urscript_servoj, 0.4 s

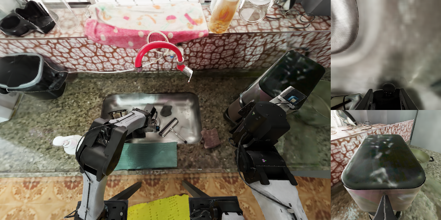R joints -3 67 51 -4 44 14, 347 -370 299, 64 -73 -24, -75 -66 -1, 0. L joints -24 139 84 -45 -18 60, 359 131 -94, -2 34 -94, -100 -7 -1, 41. Camera 172 -26 679, 39 -2 -92, -3 -100 1
servoj([-0.0479, 1.1723, 0.8972, -0.0699, 0.7760, 0.2462]) # right
rq_move(255) # right
servoj([-0.4136, 2.4211, 1.4652, -0.7819, -0.3084, 1.0531]) # left
rq_move(146) # left

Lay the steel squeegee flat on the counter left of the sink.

servoj([-0.0984, 1.1886, 1.0276, -0.1177, 0.6953, 0.1826]) # right
servoj([-0.4086, 2.4551, 1.4557, -0.7566, -0.3059, 1.0584]) # left
rq_move(148) # left
